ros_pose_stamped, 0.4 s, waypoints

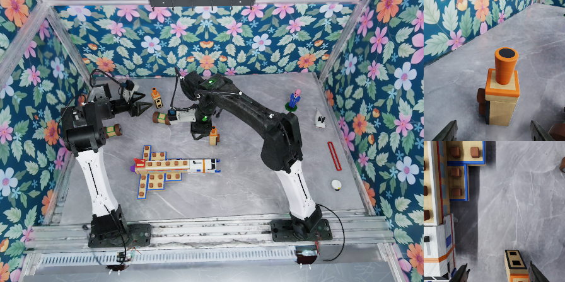R 333 48 149, 1 29 -96, 100 1 1, 56. L 558 275 62, 51 -80 -31, -84 -55 4, 64. Camera -148 10 877, 51 -2 -86, -3 -100 1
right_pose: {position: {x: 0.3331, y: 0.0479, z: 0.1489}, orientation: {x: -0.694, y: -0.705, z: -0.106, w: 0.099}}
right_gripper: {position: 0.0559}
left_pose: {position: {x: 0.5585, y: 0.2754, z: 0.0625}, orientation: {x: 0.717, y: -0.375, z: 0.509, w: 0.292}}
left_gripper: {position: 0.0640}

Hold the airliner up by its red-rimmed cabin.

right_pose: {position: {x: 0.3066, y: 0.1015, z: 0.1507}, orientation: {x: -0.693, y: -0.691, z: -0.155, w: 0.132}}
right_gripper: {position: 0.0554}
left_pose: {position: {x: 0.5368, y: 0.2920, z: 0.0947}, orientation: {x: 0.763, y: -0.332, z: 0.481, w: 0.278}}
left_gripper: {position: 0.0643}
